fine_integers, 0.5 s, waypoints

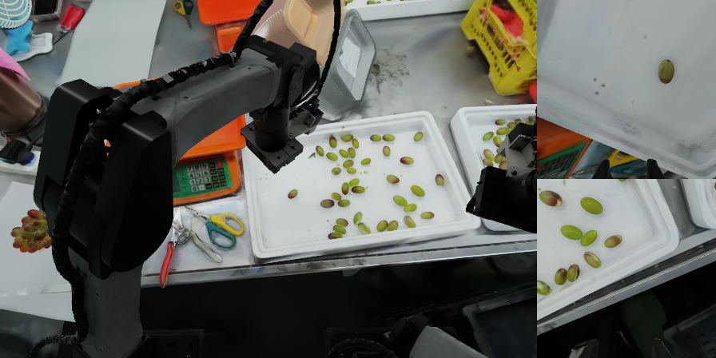R 207 -352 191, 15 -5 -99, -35 -94 -1, 34. L 335 -16 129, -3 3 -100, -78 -63 1, 25. Camera 50 -29 654, 43 3 -90, -1 -100 -4
20696,-35204,19148,30595,-5569,2487,3442,33474,-1647,12885,-28274,13479,665,2467

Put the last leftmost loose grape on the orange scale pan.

20697,-35185,19154,30597,-5560,2504,3444,31892,-5064,8574,-28530,12951,256,2522
